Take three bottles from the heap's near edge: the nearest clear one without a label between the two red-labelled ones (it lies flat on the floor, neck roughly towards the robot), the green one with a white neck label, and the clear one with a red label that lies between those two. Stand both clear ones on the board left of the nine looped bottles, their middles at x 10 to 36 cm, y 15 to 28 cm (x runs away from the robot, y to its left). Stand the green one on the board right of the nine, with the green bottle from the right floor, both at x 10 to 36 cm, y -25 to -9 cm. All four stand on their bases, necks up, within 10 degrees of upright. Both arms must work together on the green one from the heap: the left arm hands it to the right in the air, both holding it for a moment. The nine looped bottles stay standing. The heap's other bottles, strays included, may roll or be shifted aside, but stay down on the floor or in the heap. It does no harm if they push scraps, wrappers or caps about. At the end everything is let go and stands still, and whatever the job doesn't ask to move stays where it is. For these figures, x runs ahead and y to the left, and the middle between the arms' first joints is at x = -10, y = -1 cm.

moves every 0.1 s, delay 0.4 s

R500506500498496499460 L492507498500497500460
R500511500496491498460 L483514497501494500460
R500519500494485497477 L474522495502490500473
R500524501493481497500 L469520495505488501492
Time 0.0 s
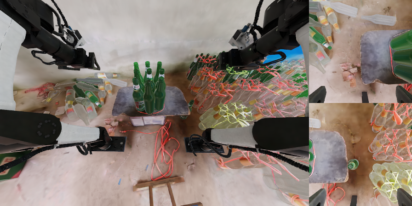C556 R582559345500586551600500501094 L422558349502588548600498499094

R500521500493483498500 L475512498507491502500
R499520501494481498500 L474510500508491502500
R498520501495479499500 L471513501508491502500
R498520500495481500500 L474512501507492502500
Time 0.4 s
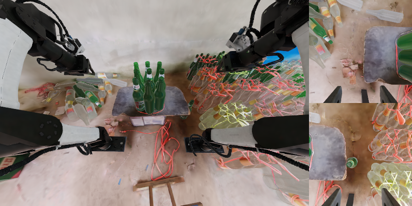C556 R582563345498588547600497509053 L416566347499590544600497508049

R498521500495480500500 L474513501507493502500
R497522501496479501500 L473513502508493503500
R497520500497481501500 L475511501507494503500
R497521501497480502500 L474512502507494503500
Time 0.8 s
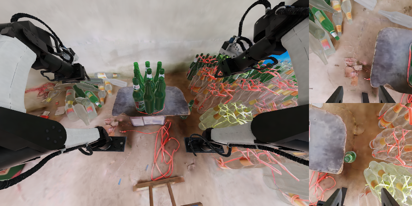C556 R582568345494591541597496523052 L408572345493589545598498519048

R497521501497478502500 L472513503508494503500
R497519501498480503500 L474512502507494503500
R497522500498479504500 L474514502507494503500
R496523500498478505500 L472515503508495504500
